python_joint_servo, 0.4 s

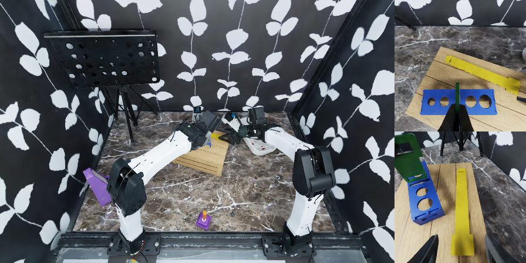R joints 14 110 83 -19 -45 -36, 444 -64 162, 29 81 -51, 94 -35 -3, 59. L joints -43 103 96 -48 -31 -36, 396 64 221, 70 6 -72, 7 -100 -2, 4. Camera -120 63 871, 63 0 -78, 1 -100 1
right.servo_j([0.249, 1.918, 1.450, -0.334, -0.788, -0.626])
right.gripper.move(0.059)
left.servo_j([-0.749, 1.805, 1.681, -0.845, -0.546, -0.623])
left.gripper.move(0.004)

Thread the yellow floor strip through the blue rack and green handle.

right.servo_j([0.248, 1.928, 1.430, -0.303, -0.790, -0.626])
right.gripper.move(0.060)
left.servo_j([-0.747, 1.807, 1.679, -0.845, -0.544, -0.622])
left.gripper.move(0.000)
